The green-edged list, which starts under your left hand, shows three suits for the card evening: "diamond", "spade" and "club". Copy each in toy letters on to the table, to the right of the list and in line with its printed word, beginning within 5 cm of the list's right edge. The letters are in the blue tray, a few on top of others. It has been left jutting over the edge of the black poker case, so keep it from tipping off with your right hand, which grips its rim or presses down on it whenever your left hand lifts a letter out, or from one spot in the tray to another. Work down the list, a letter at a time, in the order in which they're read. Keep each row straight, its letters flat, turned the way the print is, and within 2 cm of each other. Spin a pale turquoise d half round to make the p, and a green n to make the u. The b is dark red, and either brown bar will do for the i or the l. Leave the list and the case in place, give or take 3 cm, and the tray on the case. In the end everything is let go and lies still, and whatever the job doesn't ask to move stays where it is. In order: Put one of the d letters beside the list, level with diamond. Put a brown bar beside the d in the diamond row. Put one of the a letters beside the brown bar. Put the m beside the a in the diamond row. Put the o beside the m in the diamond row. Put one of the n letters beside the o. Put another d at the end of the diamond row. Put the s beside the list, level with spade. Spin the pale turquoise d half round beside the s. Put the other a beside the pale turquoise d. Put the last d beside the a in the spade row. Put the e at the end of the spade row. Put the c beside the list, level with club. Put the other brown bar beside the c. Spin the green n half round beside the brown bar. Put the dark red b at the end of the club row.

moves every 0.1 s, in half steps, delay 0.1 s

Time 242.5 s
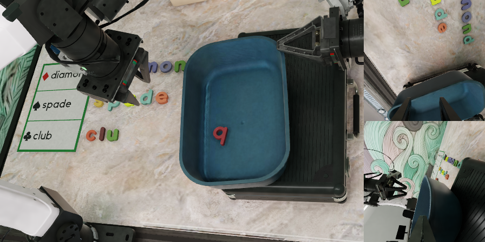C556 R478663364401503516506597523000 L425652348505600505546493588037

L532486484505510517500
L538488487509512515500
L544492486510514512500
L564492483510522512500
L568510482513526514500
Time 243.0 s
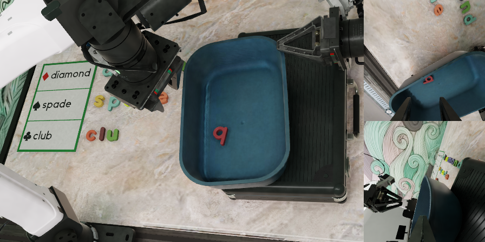C556 R478663364401503516506597523000 L437651343497600506559497581037

L561526487513530516500
L536522496512522512500
L524538508513514506500
L517550515512510500500
L512558512511510502500
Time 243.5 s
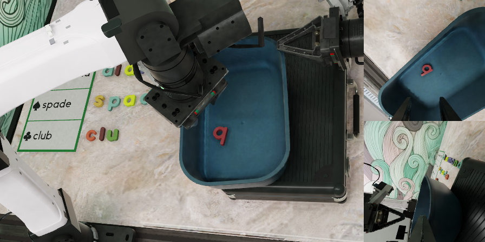C556 R478663364401503516506597523000 L448657338491599509570500571037

L510560510508508501500
L513552514510506498500
L507548515508504499500
L507540515508504499500
L504532513508504499500
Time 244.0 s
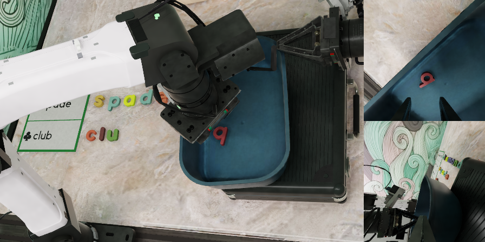C556 R478663364401503516506597523000 L448668338490599511571499570037

L502526514506504499500
L502522512506504501500
L500522512506504501500
L498522511506504501500
L496522511505504503500
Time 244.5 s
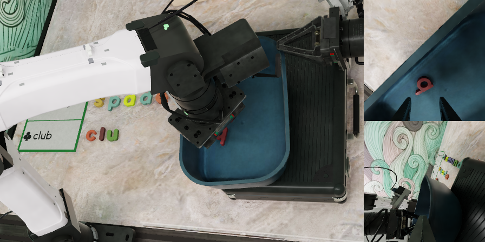C556 R478663364401503516506597523000 L449673338492599512571498570037

L498516511505504503500
L498510511505504503500
L495506509505504503500
L493504509505504503500
L492504510505504503500
